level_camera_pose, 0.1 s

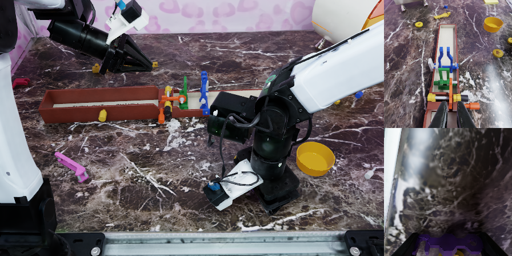R 120 526 329, 2 100 -1, -40 1 92, 66. L -107 399 577, 86 52 3, 4 -2 -100, 13. Camera 540, -2 72 70, 100 2 0
R530631332502600499460501592066 L473600394586552503504498400013

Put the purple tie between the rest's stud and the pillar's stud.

R530621333501600499461502592060 L477598391590543508513491401019
